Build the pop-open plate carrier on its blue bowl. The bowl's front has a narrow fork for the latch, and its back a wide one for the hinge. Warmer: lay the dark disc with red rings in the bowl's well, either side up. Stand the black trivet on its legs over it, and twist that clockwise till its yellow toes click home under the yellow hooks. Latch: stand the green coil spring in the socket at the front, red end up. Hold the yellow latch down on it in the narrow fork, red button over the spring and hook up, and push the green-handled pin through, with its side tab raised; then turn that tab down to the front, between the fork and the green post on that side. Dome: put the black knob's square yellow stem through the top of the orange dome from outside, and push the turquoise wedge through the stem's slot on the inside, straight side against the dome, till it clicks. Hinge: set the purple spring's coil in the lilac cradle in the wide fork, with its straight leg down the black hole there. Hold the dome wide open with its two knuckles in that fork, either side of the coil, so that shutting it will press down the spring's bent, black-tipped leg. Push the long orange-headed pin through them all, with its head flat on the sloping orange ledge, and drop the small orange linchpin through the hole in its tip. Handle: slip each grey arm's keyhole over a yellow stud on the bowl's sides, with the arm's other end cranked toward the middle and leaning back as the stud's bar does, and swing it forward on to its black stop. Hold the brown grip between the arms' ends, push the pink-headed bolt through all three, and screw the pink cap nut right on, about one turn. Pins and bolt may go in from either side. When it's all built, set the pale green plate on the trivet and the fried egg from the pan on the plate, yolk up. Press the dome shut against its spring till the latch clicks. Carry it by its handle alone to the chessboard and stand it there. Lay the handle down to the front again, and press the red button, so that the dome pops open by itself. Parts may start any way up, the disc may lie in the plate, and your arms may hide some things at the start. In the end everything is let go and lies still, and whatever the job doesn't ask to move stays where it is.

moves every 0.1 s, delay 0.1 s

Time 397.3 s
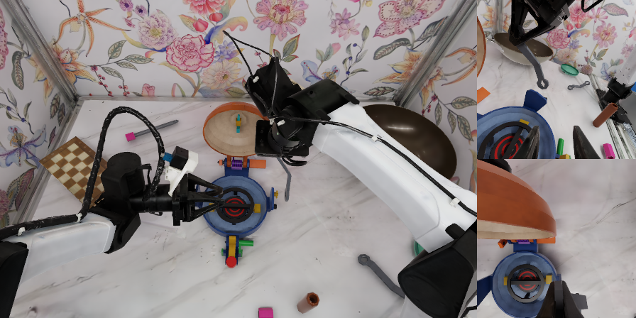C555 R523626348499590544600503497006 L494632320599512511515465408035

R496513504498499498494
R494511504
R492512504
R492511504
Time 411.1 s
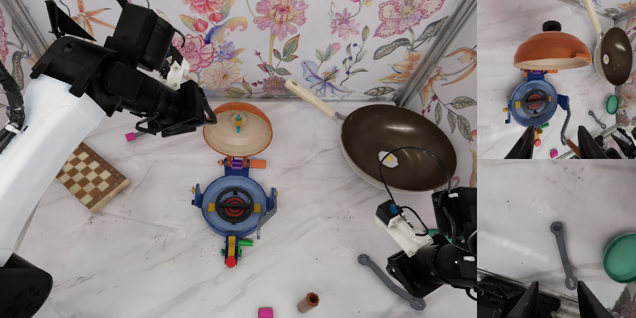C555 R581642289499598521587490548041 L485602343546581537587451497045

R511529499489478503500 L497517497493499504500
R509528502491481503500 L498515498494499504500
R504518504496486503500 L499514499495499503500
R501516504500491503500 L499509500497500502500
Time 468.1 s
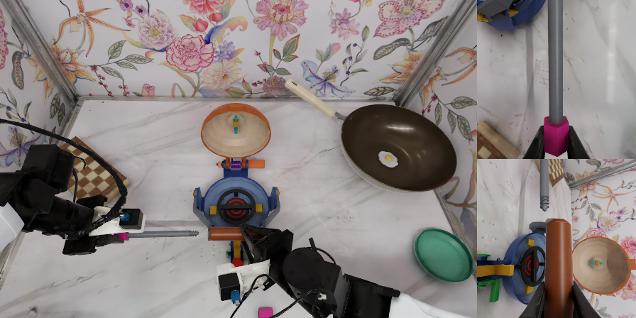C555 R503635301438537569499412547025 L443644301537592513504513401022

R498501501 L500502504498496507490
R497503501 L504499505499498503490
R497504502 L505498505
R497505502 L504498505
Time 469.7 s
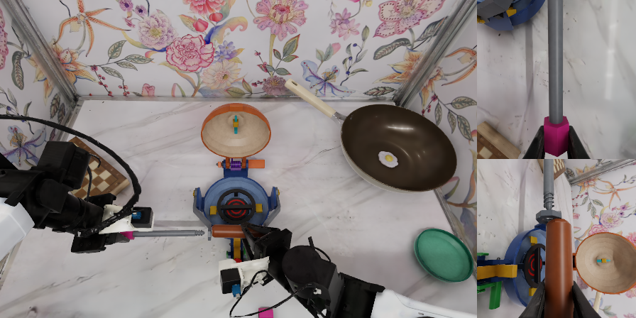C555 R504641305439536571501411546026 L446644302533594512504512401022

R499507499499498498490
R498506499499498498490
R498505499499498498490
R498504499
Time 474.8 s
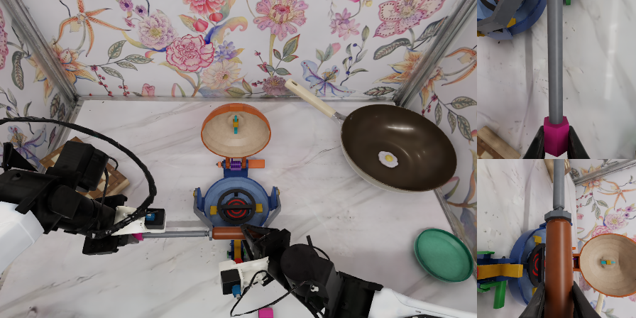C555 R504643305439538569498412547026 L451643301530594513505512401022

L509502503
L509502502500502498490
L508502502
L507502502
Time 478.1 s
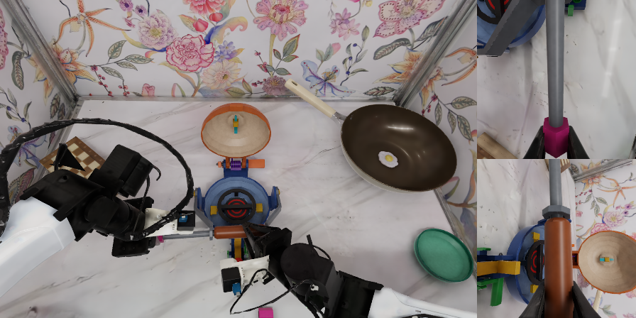C555 R505643306441538571498411546025 L462645301521597513509511401021

R496501497499498502490 L539495508502504488490
R495500496499497502490 L541495507503505488490
R495501496498497502490 L541495508502506488490
R495500495498497502490 L541496507502506487490
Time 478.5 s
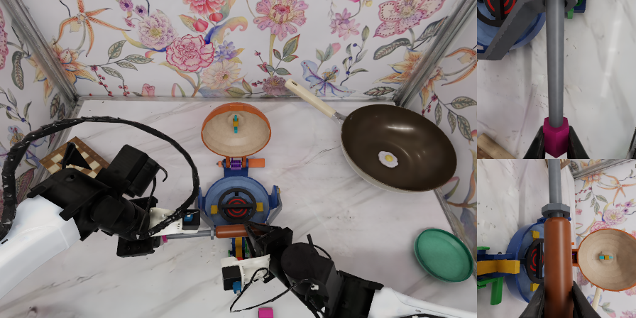C555 R506643306442538572498411545025 L464645301520597513510511401021

R494500495498497503490 L540496506502507487490
R494500495498497503490 L540496505502507487490
R494501495498497503490 L540496505502508487490
R494501495498496503490 L540496505502508487490
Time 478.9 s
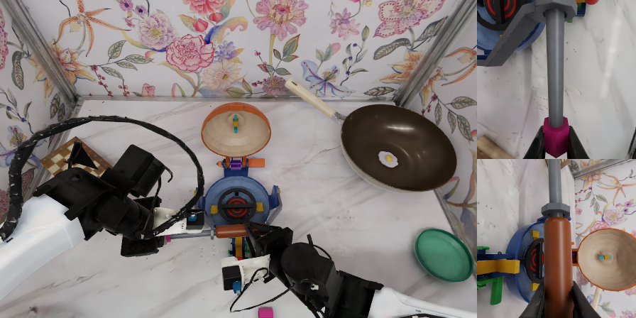C555 R506643306442538572498411545025 L465645301520597513510511401021

R494501495498496503490 L538496505502508487490
R494500495498496503490 L537496505502508487490
R494500495498496503490 L536496504502508487490
R494500495498496503490 L536496504502508487490
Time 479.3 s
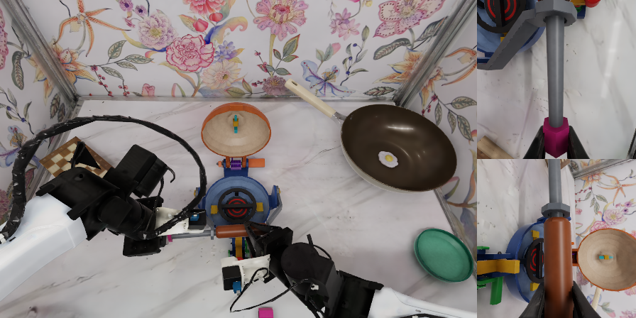C555 R506643306442538572498411545025 L466645301520597513510511401021

R494500495498496503490 L536496504502508487490
R494501495498496503490 L536496504502508487490
R494501495498496503490 L536496504502508487490
R494500495498496503490 L536496504502508487490
R494500495498496503490 L536496504502508487490
R494500495498496503490 L536496504502508487490
R494500495498496503490 L535496504502508487490
R494501495498496503490 L535496504502508487490
R494501495498496503490 L535496504501508487490
R494500495498496503490 L535496504501508487490
R500500500500500500490 L500500500500500500490
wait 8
R500500500500500500519
R500500500500500500519
R500500500500500500517
hold
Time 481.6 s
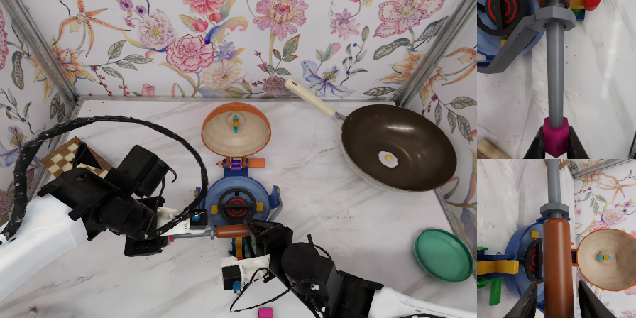C555 R505642306442538572498411545043 L466645301521597513509511401021

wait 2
R507507495498501496500
R513512491496502493500
R517509486496502493500 L497500500500503502490
R520505482497501494500 L496500500500505504490
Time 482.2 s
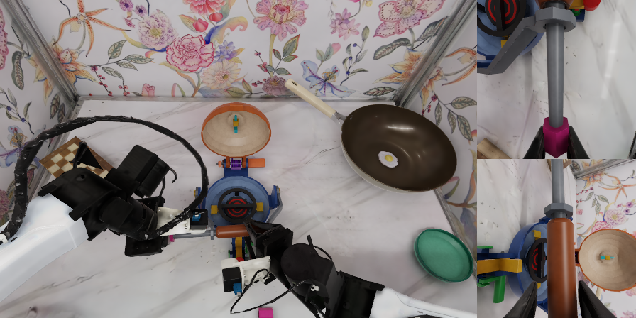C555 R506643305442540571496412547043 L466645301521597513509512401021

R525504481498500495500 L495499502500506505490
R528506480498500494500 L494498503499505505490
R532509483497500493500 L495498503499503504490
R532511486497500493500 L495498502499501504490
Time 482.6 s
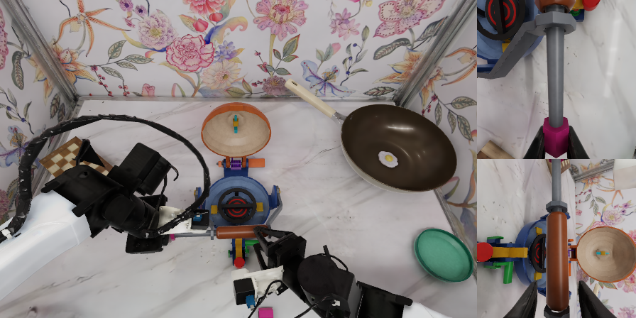C555 R512639299440539570497411546043 L467645302521597513504512401021

R530514489497500493500 L495498501499500503490
R526515492497500493500 L495498501499500503490
R522514495498500493500 L494498501500499503490
R518511496498499494500 L495498501500499503490
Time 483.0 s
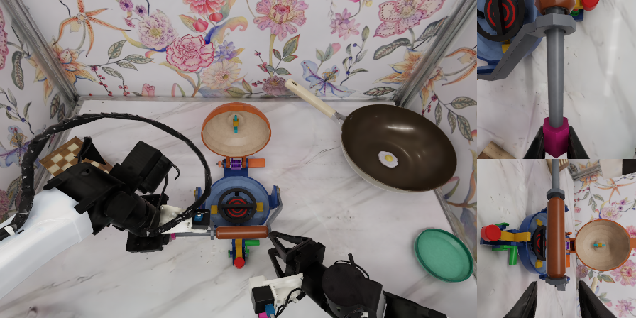C555 R519637297441539571498411546043 L467645303520597512504512401021

R515511496499499495500 L495498501500499503490
R512509497499499496500 L494498501500499503490
R510508498500500497500 L494498501
R510506500501501497500 L495499501
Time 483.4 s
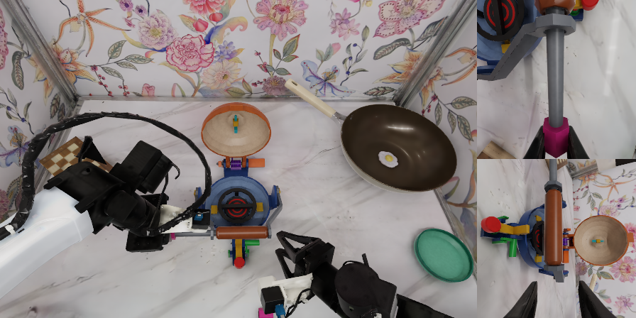C555 R521637297441538571499411546043 L467645303520597512504511401021

R509505500501501498500 L496499501
R508507500500501497500 L497499501
R506508500500501496500 L498500502
R505510499499500496500
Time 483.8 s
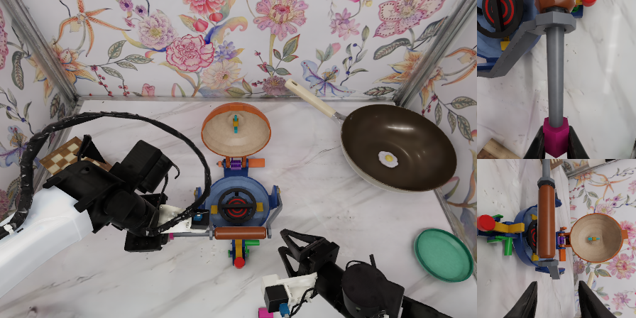C555 R523635297440535572502411545043 L466644302518598512503511401021

R505509499500500496500
R505509499500500496500
R505510499499500496500
R504509499499500496500
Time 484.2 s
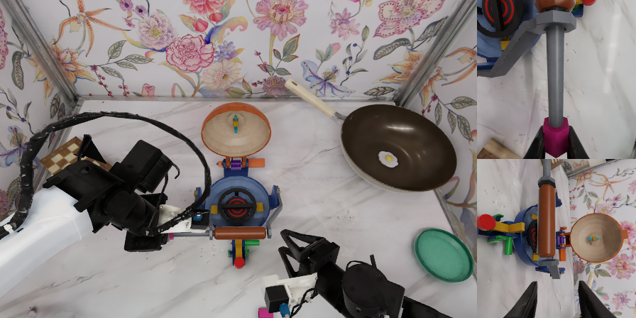C555 R523636297441536572500411545043 L466644302518598512503512401021

R503506500500500497500
R501503500
hold
hold
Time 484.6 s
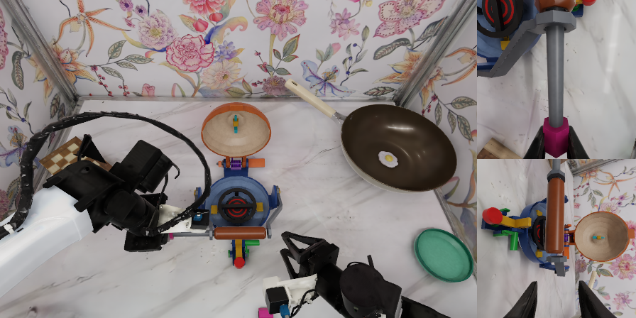C555 R524638297442538572497411545043 L466644302518598512503512401021

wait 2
L504500501500499498490
L507500502501499497490
L509500502501498496490
L512501503501498496490
L513501502501497496490
L513502502501497496490
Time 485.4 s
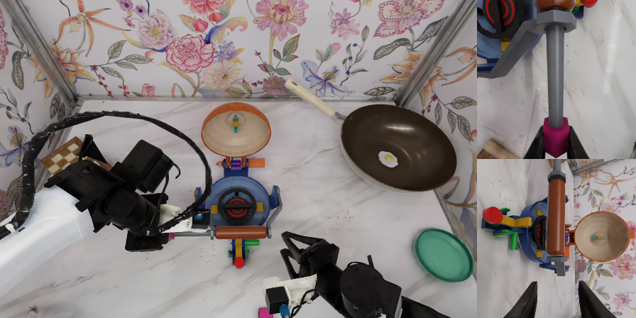C555 R524638297442538572497411545043 L467644302519598512504511401021

L513502502501497496490
L512502502501498497490
L513502502501498497490
L515502503
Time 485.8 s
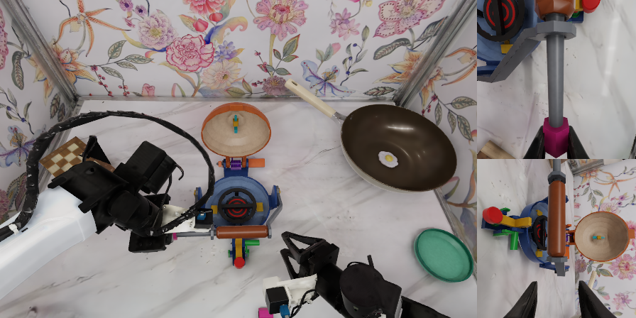C555 R524638297442538572497411545043 L468645302519597512506511401021

L515501503
L515501503
L515501503
L515501503
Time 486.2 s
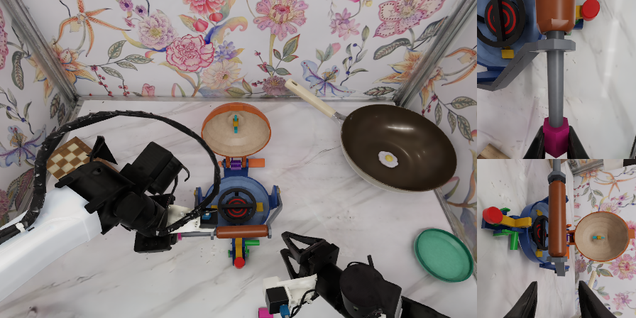C555 R524638297442538572497411545043 L471645302520597512506511401021

L515501502501500498490
L514501502
L513501502
L512501502
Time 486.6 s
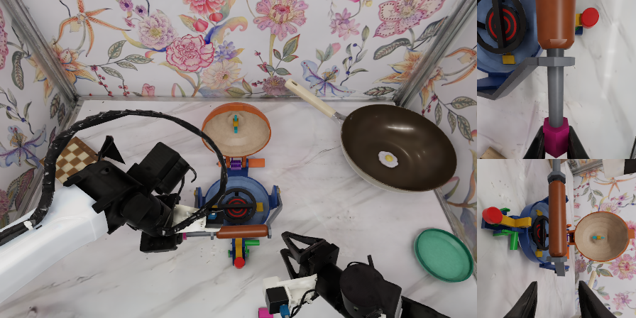C555 R524638297442538572497411545043 L473645303520597512506511401021

L511501501501501499490
L510501501
L509501501
L508501501
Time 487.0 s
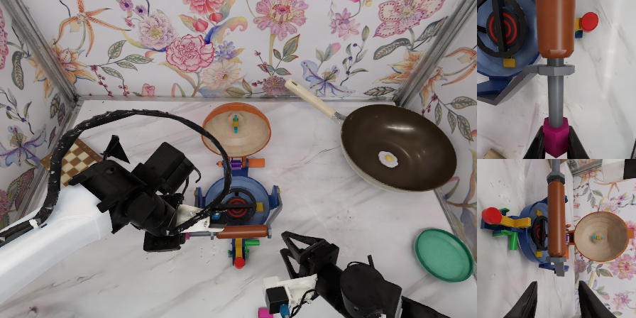C555 R524638297442538572498411545043 L474645303520597512505511401021

L507501500
L507501500
L506501500
L504501500
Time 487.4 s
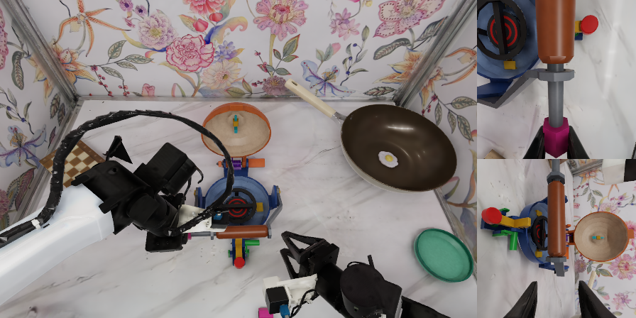C555 R524638297442538572498411545043 L475645303520597512505512401021

L502501500
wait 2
L502501500
L503501500
L504501501
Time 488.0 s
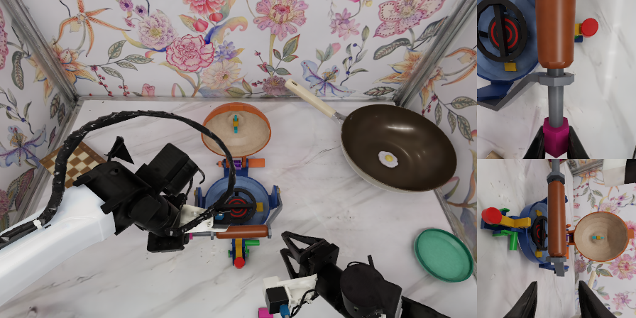C555 R524638297442538572498411545043 L476645303520597513505512401021

L504501501500501499490
L504501501
L505500501
L505500501
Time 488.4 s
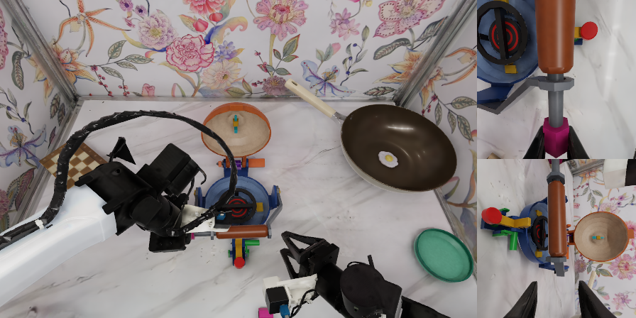C555 R524638297442538572498411545043 L477645303521597513505512401021

L505500501
L505500501
L505500501
L505500501
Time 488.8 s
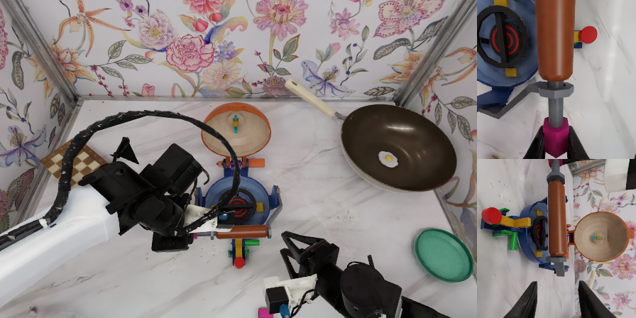C555 R524638297442538572498411545043 L479645303522597513505512401021

L504500501
L504500501
L504500501
L504500501
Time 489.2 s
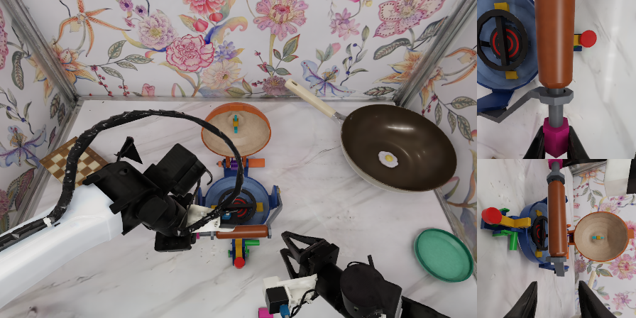C555 R524638297442538572498411545043 L480645303522597512505512401021

L504500501
L505500501
L505500501
L506500501
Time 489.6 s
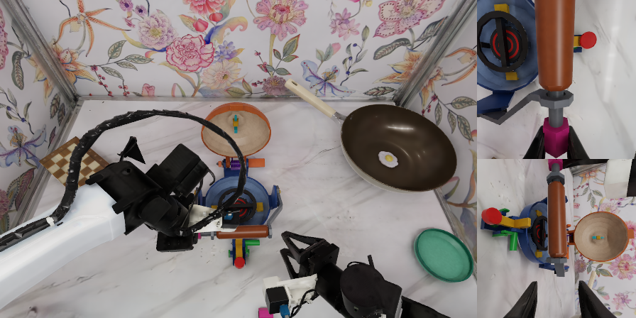C555 R524638297442538572498411545043 L481645303521597513505512401021

L506500501
L507500501
L506500501
L506500501
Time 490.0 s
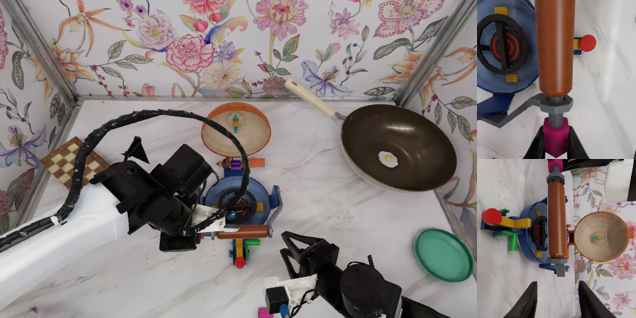C555 R524638297442538572498411545043 L482645303521597512505512401021

L506500501
L505500501
L503500501
L502500501
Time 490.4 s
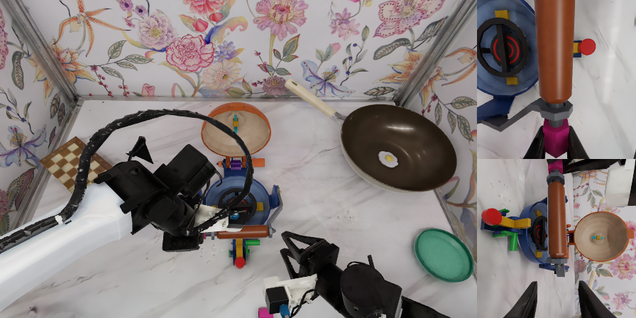C555 R524638297442538572498411545043 L483645303521597513505512401021

hold
hold
hold
hold
hold
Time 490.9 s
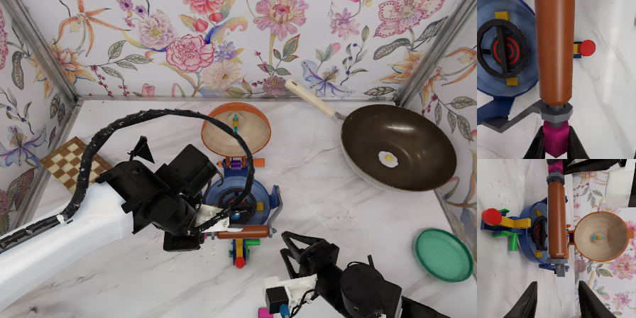C555 R524638297442538572498411545043 L483645303521597512505512401021

hold
R502501497492500501500 L500500500500500501490
R503501495484499502500 L500500500500499502490
R505502491478498502500 L501500500
R505504486474497503500 L501500500500499502490
R506513478471495502500 L502500500
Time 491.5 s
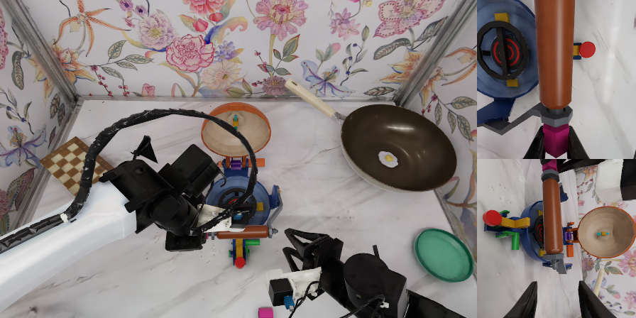C555 R525636298442544568502417555043 L484645303521597512504512401021

R507520473469494501500 L502500500500500502490
R507522470469494501500 L503500500
R505522469469494502500 L502500500
R504522469469494502500
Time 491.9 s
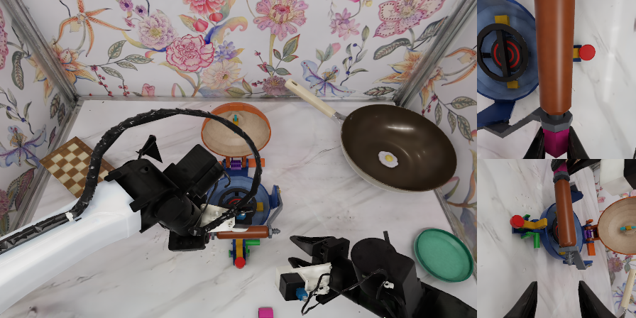C555 R528639294439557555504433574043 L485645303520597512504512401021

R503522470469494502500
R501521470468494502500
R500521470468494503500
R499520470469494504500
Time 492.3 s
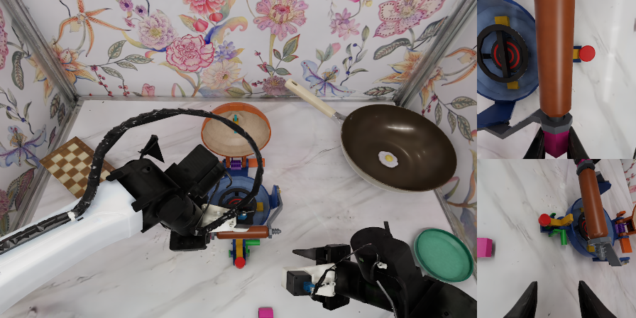C555 R530645289436568537504455589043 L486645303520597512504512401021

R498518470469494505500
R496517470469494505500
R495517470469494505500
R494517471469494505500
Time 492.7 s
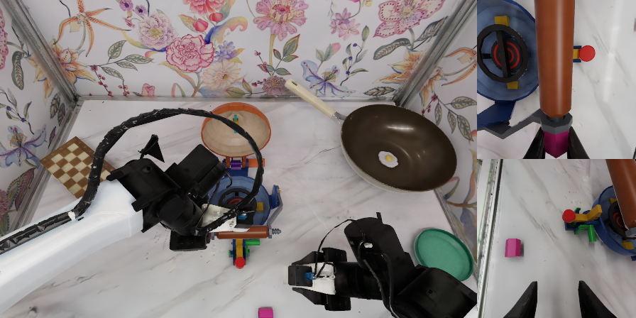C555 R530652284434574513503485599043 L486644303519597512504512401021

R494516472470494506500
R494516473470495506500
R493514474470495506500
R494509477477495505500
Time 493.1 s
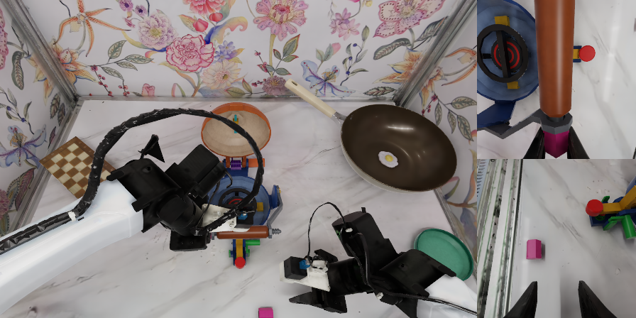C555 R529658280432573494502510600043 L486644303519597512504512401021

R494507480479496506500
R493504483481496506500
R494505484480497506500
R493504485485496505500
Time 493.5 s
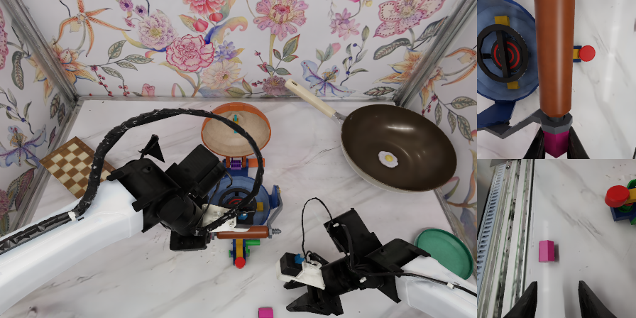C555 R527663276431568477500532595043 L486644303519597512504512401021

R493500488491497505500
R492500488495496504500
R494500488495497503500
R496503486494497502500
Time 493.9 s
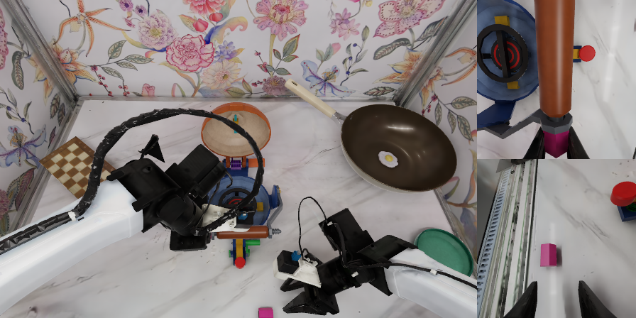C555 R526664277429566476499533594043 L486644303519597512504512401021

R497505485493498501500
R499505485493498501500
R500503486493498501500
R501502487493498501500
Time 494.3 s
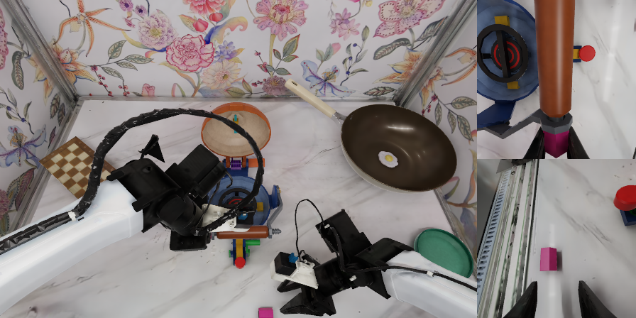C555 R524664276428565476498533595043 L486644303519597512504512401021

R501501486493498501500
R501501486493498500500
R501502486493498500500
R501501487493498500500
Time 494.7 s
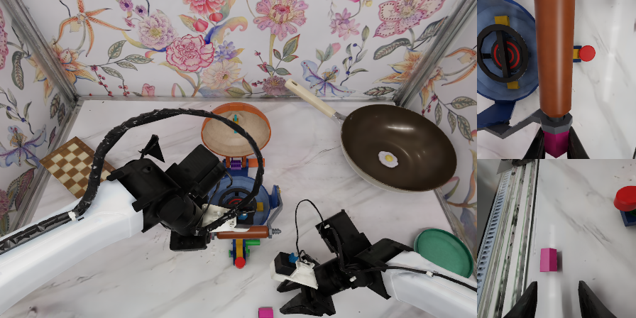C555 R524664276428565475497534594043 L486644303519597512504512401021

R502501489494498500500
R502501493496499500500
R501500496
hold
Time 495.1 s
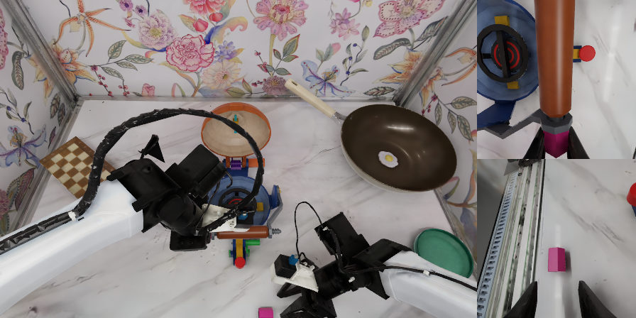C555 R524665273428563471497539592043 L486644303519597512504512401021

hold
hold
hold
L500500500500501500515
L500500500499501500515
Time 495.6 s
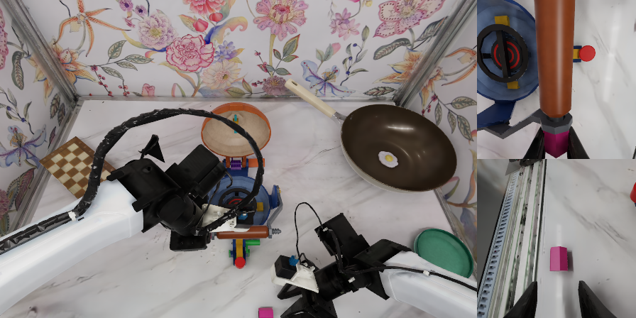C555 R524665273428563471496539592043 L486645303519597512504512401022

L500500500500501500513
L500496500
L500493500
L500493500
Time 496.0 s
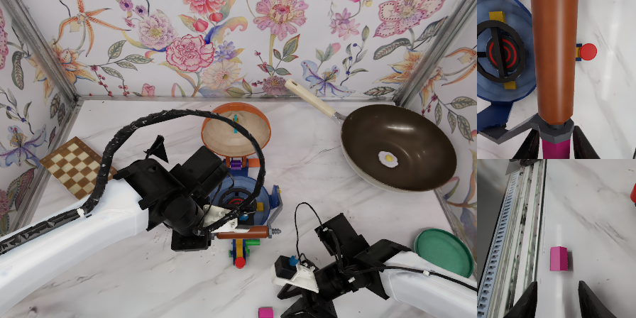C555 R524665273428563471496539592043 L486646303517598511504511401034

L498494500495500493500
L496494500489500488500
R497502505502501500500 L497496499484500483500
R494503509504502500500 L500497497481501481500
R491504508504502500500 L505498493479502480500
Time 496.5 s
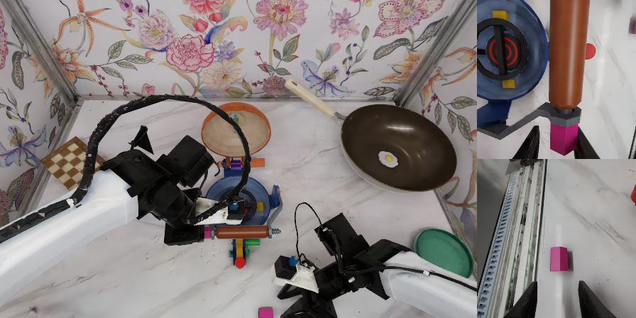C555 R524665273428563471496538592043 L483645305527596503507501400034

R490506508503503500500 L506500492478502480500
R491508506502504500500 L508500492477501480500
R491509505501504499500 L508498493478500479500
R492509504501504499500 L508496493478498479500
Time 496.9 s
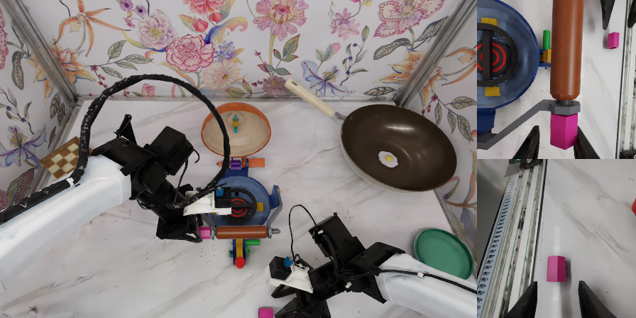C555 R521665273427562472495536593043 L483646304543589486508480402034

R491509504501503499500 L508495494478497479500
R493510503501503499500 L508494494477496479500
R493510502501503498500 L508494495477495479500
R494509502501503498500 L508493496477494479500
